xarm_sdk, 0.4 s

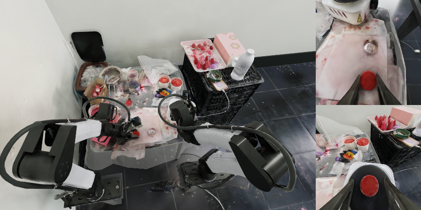R 299 -185 77, 84 -22 -51, -25 -97 0, 63. L 217 51 21, 6 -70 -71, -100 -9 0, 30. Camera -123 -2 775, 54 -8 -84, -15 -99 0
right.set_servo_cartesian([299.0, -185.1, 76.6, 180.0, -59.6, -14.5])
right.set_gripper_position(583)
left.set_servo_cartesian([216.7, 50.7, 21.5, -179.9, -44.6, -84.8])
left.set_gripper_position(282)

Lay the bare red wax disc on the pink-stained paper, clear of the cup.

right.set_servo_cartesian([298.7, -185.7, 69.0, 178.8, -59.0, -13.4])
right.set_gripper_position(574)
left.set_servo_cartesian([214.9, 51.1, 17.9, -181.1, -44.3, -84.0])
left.set_gripper_position(227)
